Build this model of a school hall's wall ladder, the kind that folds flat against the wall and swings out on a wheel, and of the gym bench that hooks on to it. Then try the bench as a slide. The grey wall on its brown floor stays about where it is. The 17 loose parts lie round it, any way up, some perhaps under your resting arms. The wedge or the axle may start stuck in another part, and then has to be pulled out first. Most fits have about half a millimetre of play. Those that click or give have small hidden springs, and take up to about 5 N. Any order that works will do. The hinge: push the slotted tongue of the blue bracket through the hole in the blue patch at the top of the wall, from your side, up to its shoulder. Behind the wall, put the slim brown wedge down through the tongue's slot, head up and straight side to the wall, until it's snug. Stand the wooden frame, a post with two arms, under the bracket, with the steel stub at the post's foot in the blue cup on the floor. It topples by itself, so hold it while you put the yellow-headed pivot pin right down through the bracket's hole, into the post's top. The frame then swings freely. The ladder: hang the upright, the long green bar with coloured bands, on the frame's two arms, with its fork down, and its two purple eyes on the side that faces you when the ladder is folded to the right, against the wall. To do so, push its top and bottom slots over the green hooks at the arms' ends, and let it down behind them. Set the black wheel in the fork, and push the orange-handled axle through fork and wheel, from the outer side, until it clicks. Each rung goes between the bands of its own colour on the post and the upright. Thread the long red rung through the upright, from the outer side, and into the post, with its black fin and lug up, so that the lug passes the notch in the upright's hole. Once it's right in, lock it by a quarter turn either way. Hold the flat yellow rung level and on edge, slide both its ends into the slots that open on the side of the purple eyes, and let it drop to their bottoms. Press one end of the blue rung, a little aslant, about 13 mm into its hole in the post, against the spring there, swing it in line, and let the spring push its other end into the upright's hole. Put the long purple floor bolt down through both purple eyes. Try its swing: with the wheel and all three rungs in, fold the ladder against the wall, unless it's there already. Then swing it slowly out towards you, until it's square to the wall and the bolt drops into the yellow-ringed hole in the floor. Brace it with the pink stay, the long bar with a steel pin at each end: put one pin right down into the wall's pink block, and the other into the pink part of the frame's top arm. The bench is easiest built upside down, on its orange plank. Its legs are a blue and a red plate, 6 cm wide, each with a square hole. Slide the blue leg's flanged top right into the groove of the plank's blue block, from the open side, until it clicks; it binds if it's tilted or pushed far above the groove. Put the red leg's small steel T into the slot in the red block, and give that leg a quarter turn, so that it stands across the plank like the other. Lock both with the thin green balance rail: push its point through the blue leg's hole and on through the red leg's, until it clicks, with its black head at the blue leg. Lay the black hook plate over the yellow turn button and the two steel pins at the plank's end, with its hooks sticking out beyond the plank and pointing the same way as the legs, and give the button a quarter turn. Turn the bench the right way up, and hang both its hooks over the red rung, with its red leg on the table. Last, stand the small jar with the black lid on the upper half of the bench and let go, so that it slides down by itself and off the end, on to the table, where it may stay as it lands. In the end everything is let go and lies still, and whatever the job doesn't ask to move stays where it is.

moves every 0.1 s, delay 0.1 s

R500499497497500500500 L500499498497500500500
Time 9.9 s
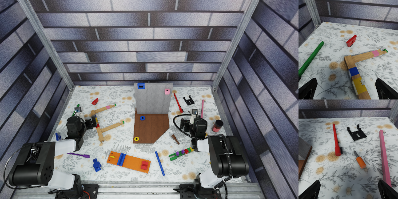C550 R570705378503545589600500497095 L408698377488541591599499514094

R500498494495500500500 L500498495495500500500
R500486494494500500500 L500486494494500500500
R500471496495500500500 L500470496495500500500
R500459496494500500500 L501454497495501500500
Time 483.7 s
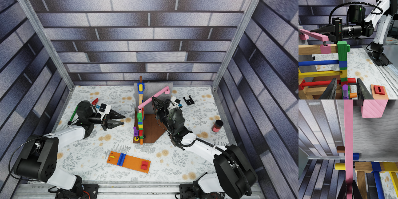C550 R510650375452494587496600505010 L475663348600501493493503400033

R498543499487499491491 L503500505497496500500
R498543499487499491491 L503499505497495500500
R498543499487499491491 L503499505498496500500
R499543500487499491491 L503501505497496501500
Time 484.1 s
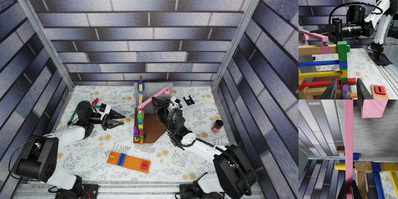C550 R510650375452494587496600505010 L475662348600501493493505400033

R499543500487499491491 L503502504496496501500
R498543499487499491491 L503502505496496501500
R498543499487499491491 L503500505497496501500
R498543499487499491491 L503500505497496500500
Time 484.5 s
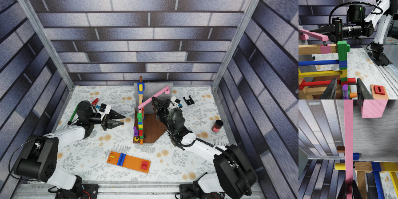C550 R510650375452494587496600505010 L475663348600501493493503400033

R499543500487499491491 L503500505497496500500
R499543500487499491491 L503499505497496500500
R498543499487499491491 L503501505496495501500
R498543499487499491491 L503502505496495501500
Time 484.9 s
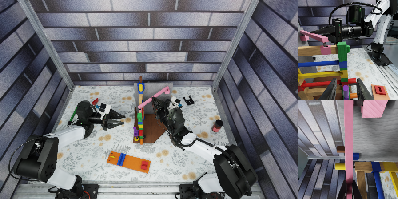C550 R510650375452494587496600505010 L475662348600501493493505400033

R498543499487499491491 L503502505496496501500
R499543500487499491491 L503501504496496501500
R499543500487499491491 L503501504497496501500
R499543499487499491491 L503500504497496500500
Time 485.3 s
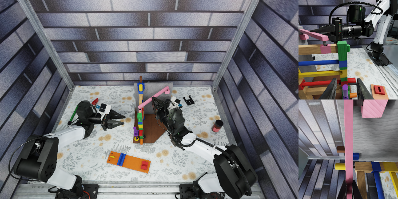C550 R510650375452494587496600505010 L475663348600501493493503400033

R498543499487499491491 L503499504497496500500
R498543499487499491491 L503499504498496500500
R498543499487499491491 L503501504497496501500
R499543500487499491491 L503501504496496501500
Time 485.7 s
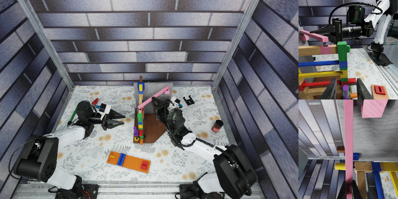C550 R510650375452494587496600505010 L475662348600501493493505400033

R499543500487499491491 L503501504496496501500
R498543499487499491491 L503500505497496500500
R498543499487499491491 L503500505497496500500
R498543499487499491491 L503500505497496500500
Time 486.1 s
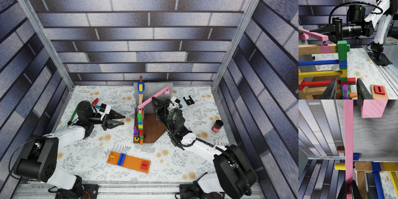C550 R510650375452494587496600505010 L475662348600501493493505400033

R499543500487499491491 L503501505496496501500
R499543500487499491491 L503502505496496501500
R499543499487499491491 L503502505496496501500
R498543499487499491491 L503501505496496501500
